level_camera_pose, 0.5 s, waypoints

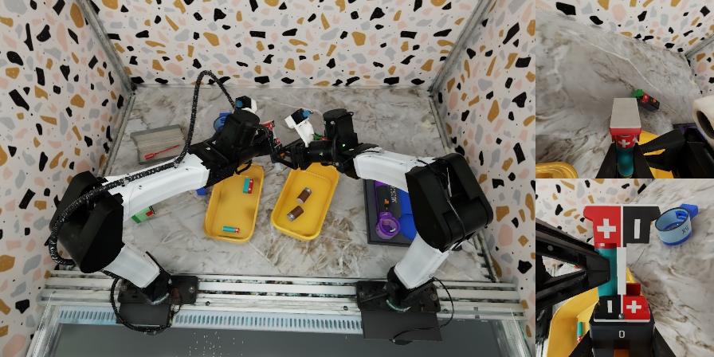R 19 694 478, -88 40 23, 43 53 73, 44. L -13 646 505, 44 53 73, 86 -48 -17, 14. Camera 842, -2 87 50, 100 2 0
R505673370412540523543553573044 L497662376544553573586452483014

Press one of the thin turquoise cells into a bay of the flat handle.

R505673370412540525544552573030 L498661377545553572586452482000
